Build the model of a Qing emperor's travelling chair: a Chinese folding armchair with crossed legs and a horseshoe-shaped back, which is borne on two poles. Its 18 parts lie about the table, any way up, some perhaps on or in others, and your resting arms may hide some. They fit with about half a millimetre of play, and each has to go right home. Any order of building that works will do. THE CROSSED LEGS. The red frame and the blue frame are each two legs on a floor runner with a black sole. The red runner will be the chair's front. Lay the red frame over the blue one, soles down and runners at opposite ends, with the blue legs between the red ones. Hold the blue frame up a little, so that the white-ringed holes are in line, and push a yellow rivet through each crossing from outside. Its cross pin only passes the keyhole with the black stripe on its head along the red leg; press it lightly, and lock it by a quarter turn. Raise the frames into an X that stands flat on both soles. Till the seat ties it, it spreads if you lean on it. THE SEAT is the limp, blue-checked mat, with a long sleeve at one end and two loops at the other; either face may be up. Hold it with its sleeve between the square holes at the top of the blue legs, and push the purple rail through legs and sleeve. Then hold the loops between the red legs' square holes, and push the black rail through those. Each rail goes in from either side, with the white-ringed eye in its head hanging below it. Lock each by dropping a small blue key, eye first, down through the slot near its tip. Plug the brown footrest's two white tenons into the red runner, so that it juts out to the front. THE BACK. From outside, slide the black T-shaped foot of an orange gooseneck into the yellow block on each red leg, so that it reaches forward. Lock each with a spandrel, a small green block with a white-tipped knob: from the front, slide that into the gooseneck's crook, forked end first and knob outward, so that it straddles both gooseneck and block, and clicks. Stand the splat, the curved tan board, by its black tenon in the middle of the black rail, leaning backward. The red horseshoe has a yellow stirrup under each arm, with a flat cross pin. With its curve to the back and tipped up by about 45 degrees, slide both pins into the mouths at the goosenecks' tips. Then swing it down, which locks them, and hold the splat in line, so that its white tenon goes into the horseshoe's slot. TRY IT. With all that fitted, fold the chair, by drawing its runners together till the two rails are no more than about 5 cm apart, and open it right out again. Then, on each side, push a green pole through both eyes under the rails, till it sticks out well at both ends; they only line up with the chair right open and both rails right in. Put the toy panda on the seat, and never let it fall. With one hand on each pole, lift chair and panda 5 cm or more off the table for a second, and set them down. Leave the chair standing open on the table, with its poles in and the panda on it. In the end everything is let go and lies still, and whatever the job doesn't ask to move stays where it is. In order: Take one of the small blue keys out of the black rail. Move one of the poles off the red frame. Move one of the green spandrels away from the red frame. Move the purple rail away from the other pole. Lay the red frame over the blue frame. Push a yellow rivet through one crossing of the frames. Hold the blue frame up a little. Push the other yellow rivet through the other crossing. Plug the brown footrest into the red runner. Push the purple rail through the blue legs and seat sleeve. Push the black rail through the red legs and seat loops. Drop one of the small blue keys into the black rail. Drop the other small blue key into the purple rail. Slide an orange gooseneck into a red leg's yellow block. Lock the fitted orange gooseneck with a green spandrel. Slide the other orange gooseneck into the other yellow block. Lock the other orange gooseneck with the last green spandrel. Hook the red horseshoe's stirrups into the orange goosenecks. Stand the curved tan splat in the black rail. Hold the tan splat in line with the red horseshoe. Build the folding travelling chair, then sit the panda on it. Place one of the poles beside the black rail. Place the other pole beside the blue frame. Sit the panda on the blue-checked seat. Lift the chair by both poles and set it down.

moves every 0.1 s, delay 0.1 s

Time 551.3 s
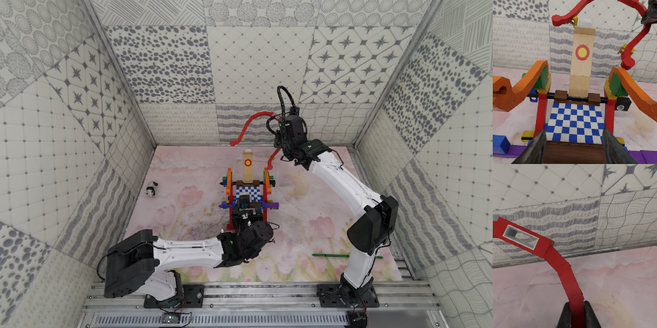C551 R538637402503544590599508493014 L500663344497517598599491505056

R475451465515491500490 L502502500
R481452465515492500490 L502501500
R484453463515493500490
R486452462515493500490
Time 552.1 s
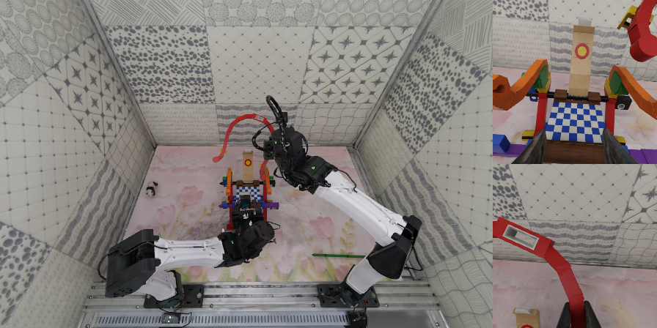C551 R524622382489529595599501511014 L501663344496518598600492505056

R495472455513493497490
R497483457511493494490
R498492459509493491490
R499497464507494491490
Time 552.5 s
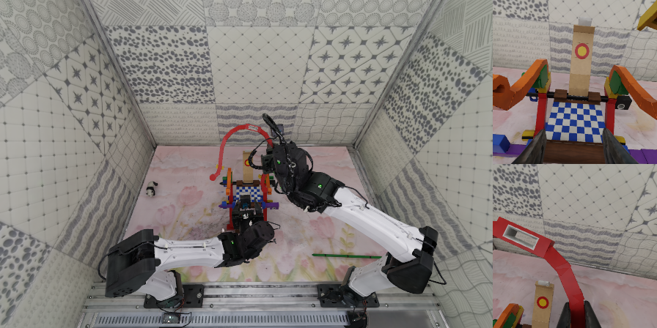C551 R520619366482523596597490521014 L501663344496518598600492505056

R501499470507494492490
R503499476506495494490
R505498480506496495490
R503494483506497498490
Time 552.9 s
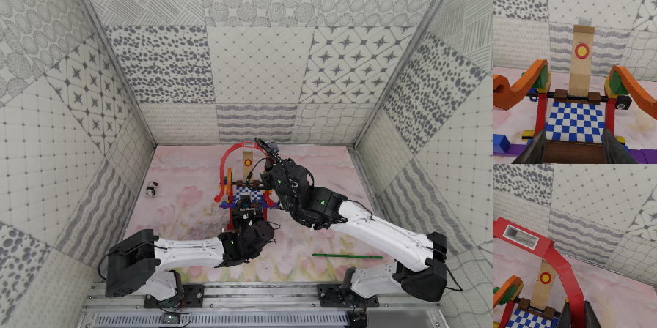C551 R519624357479524595593475527014 L501663344496518598600492505056

R503493485505497499490
R503492488505497501490
R503492492504498502490
R503492495504498503490
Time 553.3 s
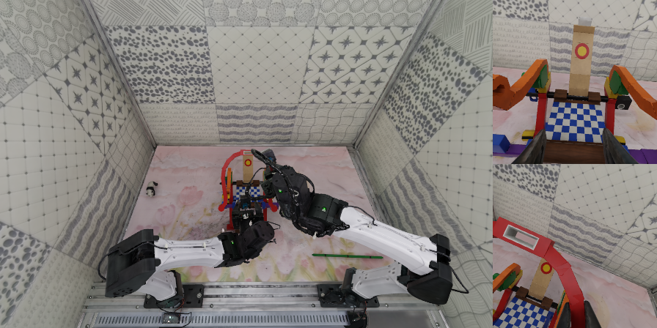C551 R519627354478525594590469529014 L501663344496518598600492505056

R501493497504498503490
R501495498504497503490
R502493498504497503490
R502489498504498505490
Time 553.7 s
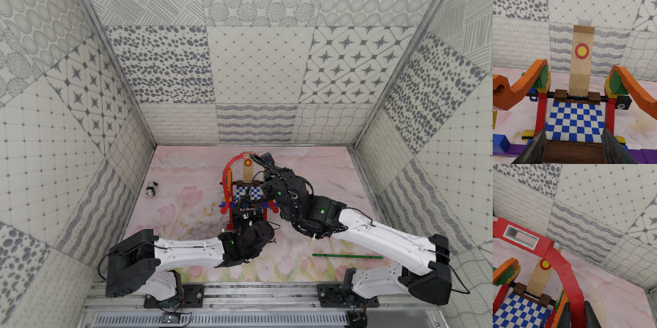C551 R519630354478525594589465530014 L501663344496518598600492505056

R501485497504497506490
R501484497504498507490
R501485497503498507490
R501486497503498507490
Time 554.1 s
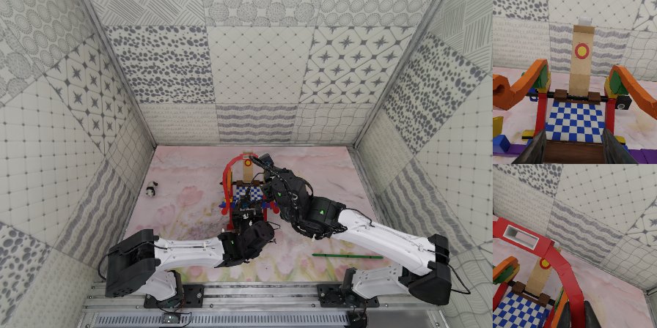C551 R519630354478525594588463530014 L501663344496518598600492505056

R501488497503498506490
R500492498502498504490
R498498499
R498501500
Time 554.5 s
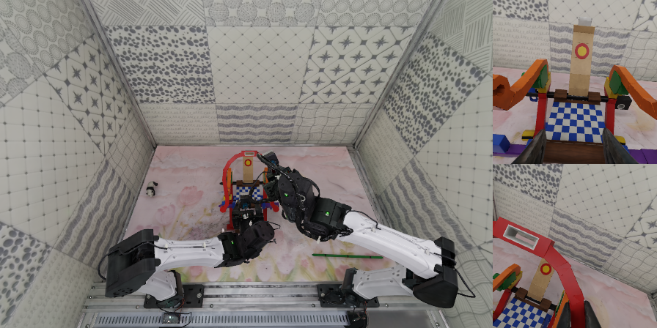C551 R520626353475520595590468530014 L501663344496518598600492505056

R498503500
R499503501
R500503501
R500502501
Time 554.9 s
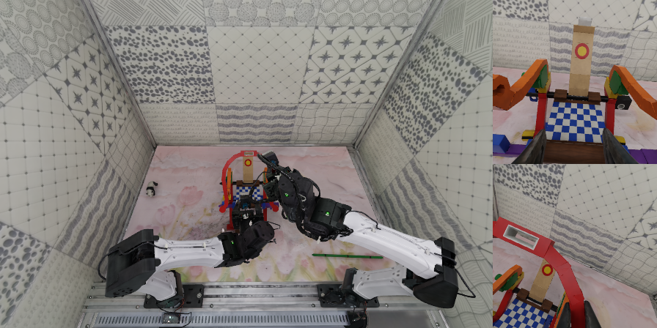C551 R520626353475520595590468531014 L501663344496518598600492505056

R499502500
R499502500
R500502500
R500502501
R500503503
R500504506499500499490
R500506508
R499505507499500499490
R498503504
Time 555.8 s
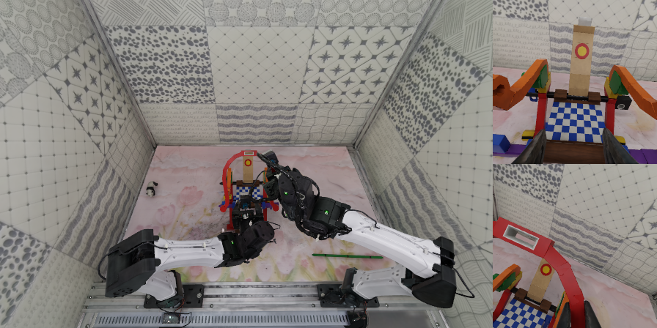C551 R520627354475521595589468531014 L501663344496518598600492505056

R498501501
hold
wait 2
R500499503
R500500505500501499490
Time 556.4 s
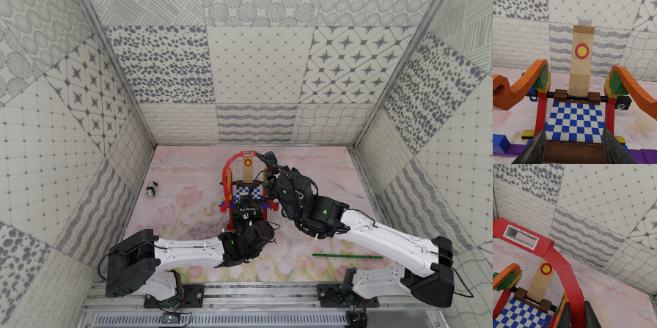C551 R520628355475522594589467531014 L501663344496517598600492505056

R500499504
R499498502
R500495500
R500494500
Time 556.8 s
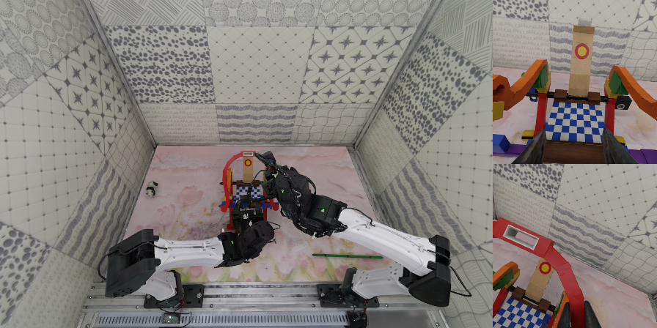C551 R519629356476523594589466531014 L501663344496517598600492505056

R500494500
R500494500
R500495500
R501497500
hold
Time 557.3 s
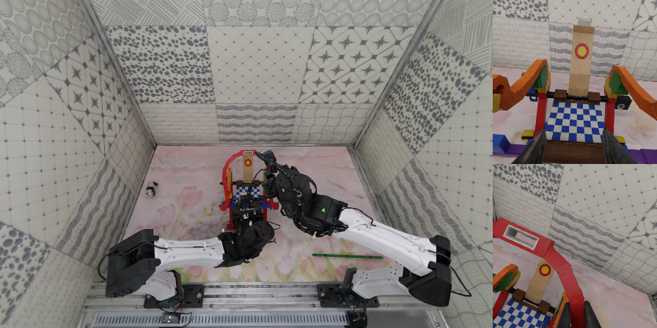C551 R519628356475522594589467531014 L501663344496518598600492505056

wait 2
R501501502
R501501504
R500502506
R500503508
R499503508
R498504508
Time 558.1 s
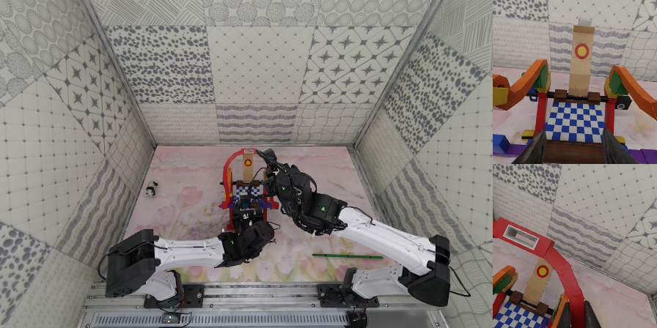C551 R520628358477522595589467530014 L501663344496518598600492505056

R497503505
R497502503
R497501501
R497501501
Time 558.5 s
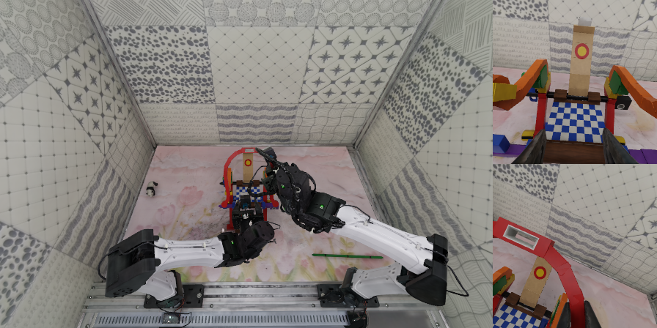C551 R520629359477522595590467530014 L501663344496518598600492505056

R497501501
R498501500
R498501500
hold
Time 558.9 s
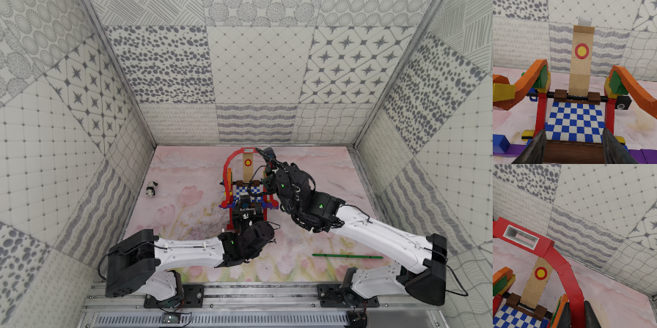C551 R520629359476522595589466530014 L501663344496518598600492505056

hold
R500502501499499501490
R500503503
R500503505
R500504506
R500503504
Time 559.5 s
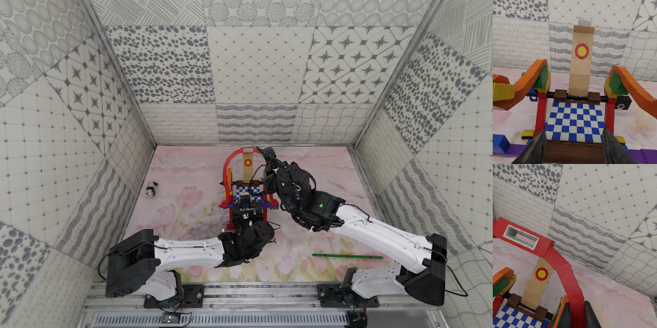C551 R519629360475523594589467532014 L501663344496518598600492505056

R501502503
R502502503
R502502503
R502502503
